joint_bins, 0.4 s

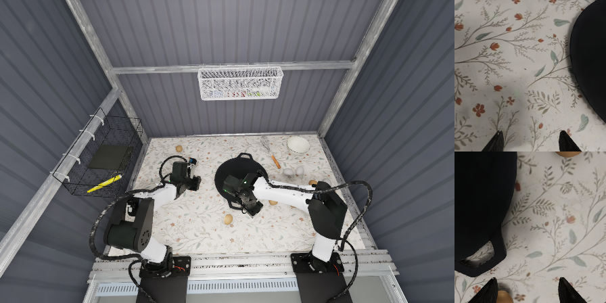R joints 56 105 77 -63 10 104, 211 -50 81, 13 -11 -99, -75 -66 -3, 54. L joints -11 90 42 -1 8 4, 374 210 72, 61 -26 -75, -32 -94 6, 50. Camera -132 45 890, 64 0 -77, -2 -100 -2

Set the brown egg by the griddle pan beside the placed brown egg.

113 117 113 135 128 129 150 99 96 98 131 119 114 134
